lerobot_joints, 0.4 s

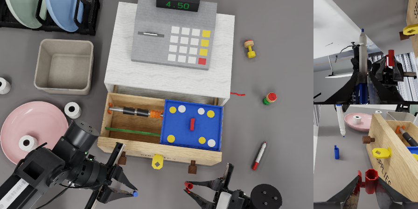R joints 27 40 17 -3 -42 -29, 175 -90 142, 29 88 -37, 96 -26 14, 19. L joints -32 76 61 -56 52 -105, 157 49 188, -25 -77 -59, 93 -37 9, 9. Camera 160 5 907, 28 0 -96, 6 -100 2
{"right_j1.pos": 26.9, "right_j2.pos": 40.2, "right_j3.pos": 17.5, "right_j4.pos": -3.4, "right_j5.pos": -42.2, "right_j6.pos": -29.0, "right_grip.pos": 23, "left_j1.pos": -31.7, "left_j2.pos": 76.0, "left_j3.pos": 60.8, "left_j4.pos": -56.1, "left_j5.pos": 51.7, "left_j6.pos": -105.2, "left_grip.pos": 11}

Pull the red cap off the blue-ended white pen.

{"right_j1.pos": 0.6, "right_j2.pos": 62.0, "right_j3.pos": 30.8, "right_j4.pos": -42.8, "right_j5.pos": -65.8, "right_j6.pos": -80.4, "right_grip.pos": 0, "left_j1.pos": -22.3, "left_j2.pos": 70.7, "left_j3.pos": 49.2, "left_j4.pos": -53.7, "left_j5.pos": 58.4, "left_j6.pos": -101.4, "left_grip.pos": 0}
